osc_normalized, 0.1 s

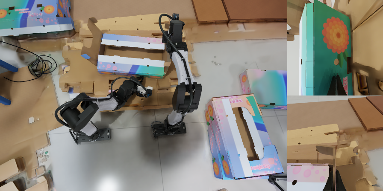R 502 -259 288, 84 -12 -52, -14 -99 0, 3. L 302 -82 140, 73 -60 -31, -32 9 -94, 0. Camera -151 -29 1017, 36 -6 -93, -8 -100 3

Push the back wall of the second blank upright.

[0.000, 0.000, 0.000, 0.000, 0.000, 0.000, 1.00, 0.000, 0.000, 0.000, 0.000, 0.000, 0.000, 1.00]
